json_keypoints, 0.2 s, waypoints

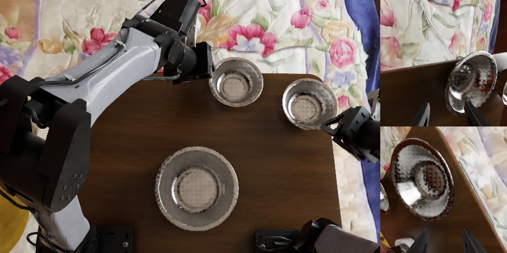R 239 -296 67, 32 37 -87, -49 -73 -48, 44. L 374 -16 71, 16 -45 -88, -3 -89 46, 45. Camera 55 4 719, 28 1 -96, 2 -100 -1
{"right": {"points": [201.2, -340.1, 171.8, 254.8, -273.0, 82.1, 223.6, -319.1, 51.5]}, "left": {"points": [354.4, 38.4, 175.7, 372.9, -44.9, 85.3, 374.7, 12.9, 55.7]}}

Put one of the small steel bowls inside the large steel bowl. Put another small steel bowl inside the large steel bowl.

{"right": {"points": [217.7, -352.4, 176.2, 282.4, -298.6, 84.7, 244.9, -342.8, 55.3]}, "left": {"points": [353.0, 34.3, 172.5, 366.0, -48.9, 80.9, 366.0, 10.2, 51.1]}}
